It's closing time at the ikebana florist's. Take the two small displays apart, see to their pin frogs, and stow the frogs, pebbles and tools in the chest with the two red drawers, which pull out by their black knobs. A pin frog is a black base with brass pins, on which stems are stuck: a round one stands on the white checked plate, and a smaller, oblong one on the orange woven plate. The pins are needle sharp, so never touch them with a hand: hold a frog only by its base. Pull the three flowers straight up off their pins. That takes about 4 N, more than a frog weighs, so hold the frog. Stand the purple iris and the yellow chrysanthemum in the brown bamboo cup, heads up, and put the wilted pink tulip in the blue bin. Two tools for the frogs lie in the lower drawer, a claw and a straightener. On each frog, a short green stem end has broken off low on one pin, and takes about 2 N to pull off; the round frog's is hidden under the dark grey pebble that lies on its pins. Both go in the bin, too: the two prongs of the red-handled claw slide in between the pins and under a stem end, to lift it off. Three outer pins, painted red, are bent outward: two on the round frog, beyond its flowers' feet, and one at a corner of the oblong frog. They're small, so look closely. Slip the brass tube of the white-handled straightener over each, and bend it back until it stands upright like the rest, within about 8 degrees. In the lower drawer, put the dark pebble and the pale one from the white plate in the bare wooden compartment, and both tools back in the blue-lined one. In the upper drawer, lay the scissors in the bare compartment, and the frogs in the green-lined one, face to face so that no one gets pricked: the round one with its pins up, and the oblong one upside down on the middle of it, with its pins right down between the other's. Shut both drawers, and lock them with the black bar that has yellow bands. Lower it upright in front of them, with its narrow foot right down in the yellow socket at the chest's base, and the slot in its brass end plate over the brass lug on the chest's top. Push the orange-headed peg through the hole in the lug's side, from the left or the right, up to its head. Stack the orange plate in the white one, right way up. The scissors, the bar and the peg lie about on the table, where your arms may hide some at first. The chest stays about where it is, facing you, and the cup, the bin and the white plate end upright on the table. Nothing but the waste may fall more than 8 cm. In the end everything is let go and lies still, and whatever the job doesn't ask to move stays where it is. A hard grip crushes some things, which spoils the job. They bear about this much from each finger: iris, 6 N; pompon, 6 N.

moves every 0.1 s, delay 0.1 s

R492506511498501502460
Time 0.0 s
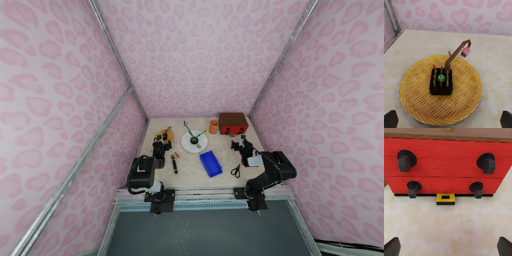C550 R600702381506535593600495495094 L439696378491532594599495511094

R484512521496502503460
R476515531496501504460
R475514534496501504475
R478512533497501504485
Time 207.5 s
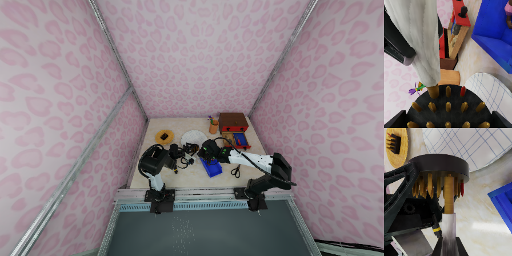C550 R511688342445574539575564483012 L507694358589516543495597475076

R503494483495495502490
R502495480496495501490
R502495480497495500490 L499502501
R502496480497496500490 L499503501
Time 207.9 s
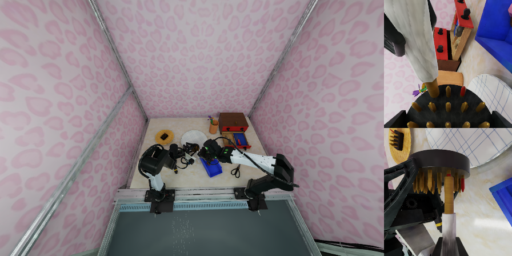C550 R512686340443573537574566483012 L508693358590514542496597477076

R501497484498496500490 L499503502
R501498488498497501490 L499503502
R502497489 L499503501
R503496489 L499503502
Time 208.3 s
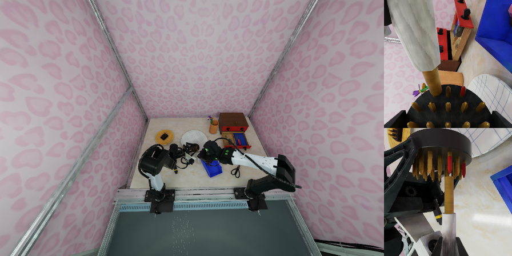C550 R512686336441574533574565484012 L508693358590514542496597477076

R502494488 L499504502
R503494489 L499504501
R504496493 L499503501
R506497496 L500502501
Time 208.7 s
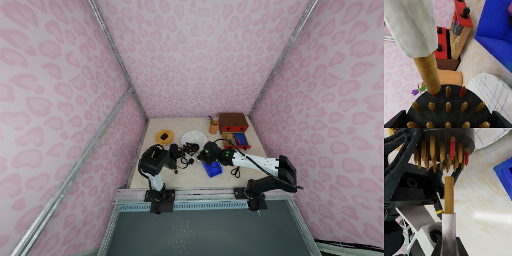C550 R511685334440573532573566485012 L508693358589515543496597476076

R506497498
R506497498
R505497498
R505497498
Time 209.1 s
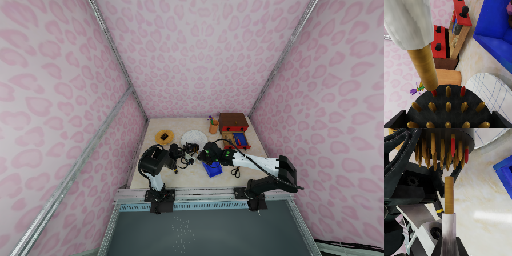C550 R511685333440573532573566485012 L508694358589515543495597475076

R505498499
R504500499
R502501500
hold
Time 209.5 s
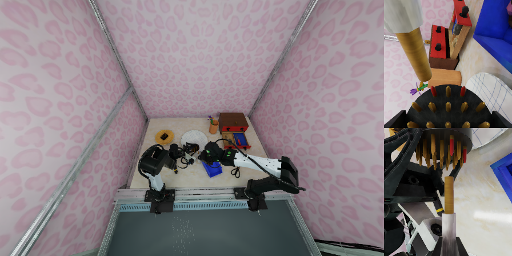C550 R512684333440573532573566485012 L508694358589515543495597475076

hold
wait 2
L498502500496499500490
L496503500492498499490
L494503500489498499490
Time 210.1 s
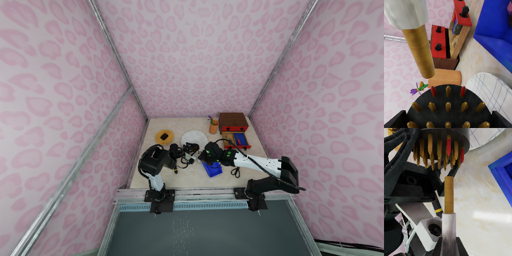C550 R512684333441574532574566485012 L508694358589516543495597474076

L493500500488497498490
L493498500487497498490
L492498500486497498490
L491499501485496497490
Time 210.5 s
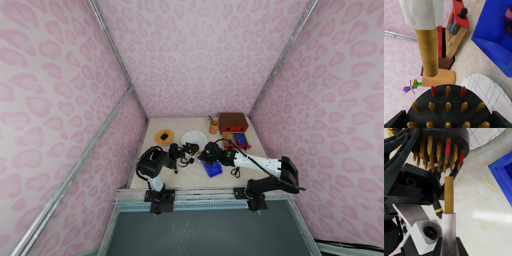C550 R512684333441574532574566485012 L507694358589519543497594465076

L491500500483496497490
L490501500481496497490
L490501500479496496490
L490500503477495495490
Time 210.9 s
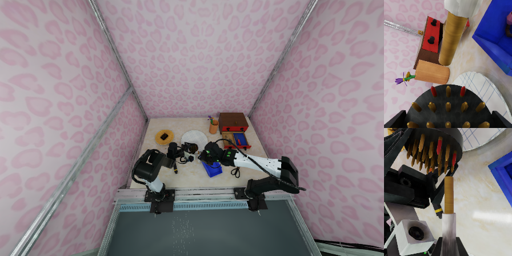C550 R512684333441574532574566485012 L505693358587523544501588453076

L491501503474495494490
L492502506473495494490
L494503508472494493490
L495505510472494493490
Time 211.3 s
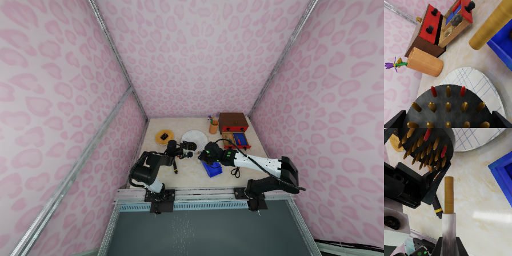C550 R512684333441574532574566485012 L502693361585528545508577436076

L496507510471494493490
L498512514471495493490
L499518518469495493490
L500523519468495493490
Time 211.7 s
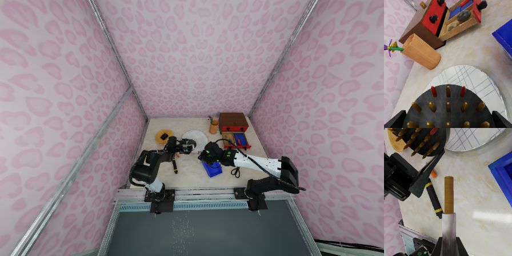C550 R512685333441574532574566485012 L502693367584532544518560422076

L501524518468495493490
L503524520469495493490
L505525522470495493490
L507528525471495493490
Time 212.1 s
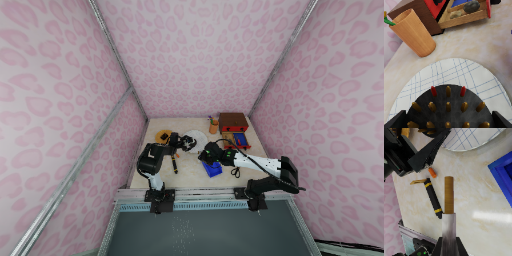C550 R512685333441574532574566484012 L503699376583539541527537411076

L509530525471495493490
L507524517477497494490
L507521515480498495490
L507517513483499495490
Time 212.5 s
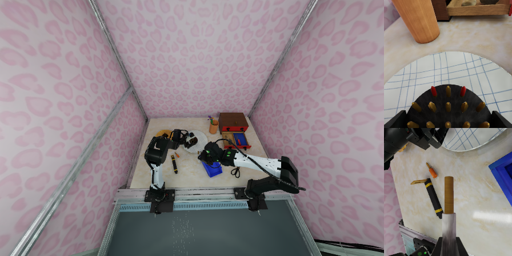C550 R512684333441574532574566485012 L506706386582543537534516407076

L508516514485500495490
L506517510488501496490
L505517505490502496490
L504516502492502496490
